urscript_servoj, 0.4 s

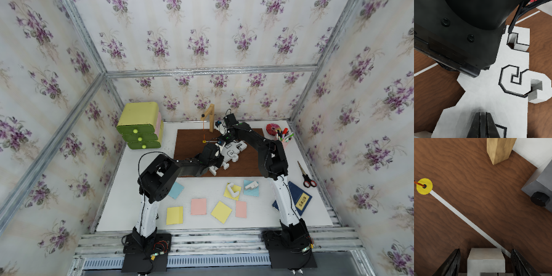R joints 21 142 120 -40 -8 -14, 540 -64 39, 39 30 -87, 61 -79 0, 55. L joints -39 120 68 17 -3 -1, 424 -38 54, 66 -49 -57, -60 -80 0, 6. Camera -124 35 866, 64 0 -77, -2 -100 -2
servoj([0.3715, 2.4803, 2.0929, -0.6950, -0.1404, -0.2383]) # right
rq_move(109) # right
servoj([-0.6864, 2.0929, 1.1789, 0.2993, -0.0458, -0.0214]) # left
rq_move(238) # left

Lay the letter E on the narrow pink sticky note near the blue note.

rq_move(155) # right
